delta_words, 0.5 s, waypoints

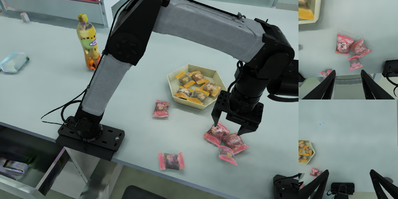R 533 244 401, 14 89 43, 95 0 -30, 95. L 207 454 320, -3 100 0, 89 3 -45, 59. Camera 551, -1 73 68, 100 1 0

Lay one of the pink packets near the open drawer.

R right 0 open 1 L right 9 down 32 near 44 ccw 15 tipright 2 open 1
